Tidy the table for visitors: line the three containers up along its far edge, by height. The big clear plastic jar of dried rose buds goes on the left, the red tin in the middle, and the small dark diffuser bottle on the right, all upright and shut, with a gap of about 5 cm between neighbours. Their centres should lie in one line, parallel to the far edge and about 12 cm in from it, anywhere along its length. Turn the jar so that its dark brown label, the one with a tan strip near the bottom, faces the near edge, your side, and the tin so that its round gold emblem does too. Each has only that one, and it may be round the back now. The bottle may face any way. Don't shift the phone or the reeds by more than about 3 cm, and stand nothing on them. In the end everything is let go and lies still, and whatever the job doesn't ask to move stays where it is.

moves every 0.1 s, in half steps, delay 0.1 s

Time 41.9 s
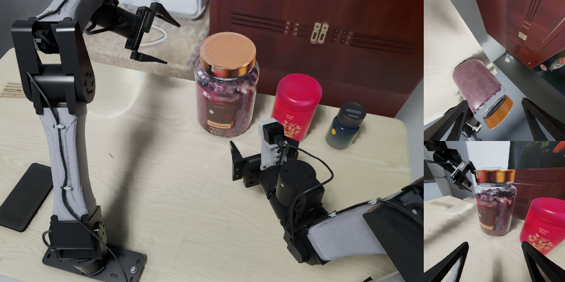C554 R522643359470514594595497531091 L475631421582556508537437568092

done
